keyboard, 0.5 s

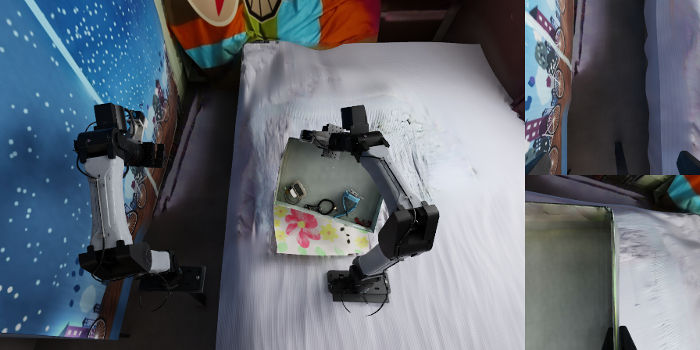R 180 740 593, -46 69 55, 18 -53 83, 5. L -337 671 479, 2 87 49, 100 0 -3, 95. Camera 981, 0 85 53, 100 0 0

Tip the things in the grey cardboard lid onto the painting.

R> a23 r26 s41 i13 q7 l1 x5
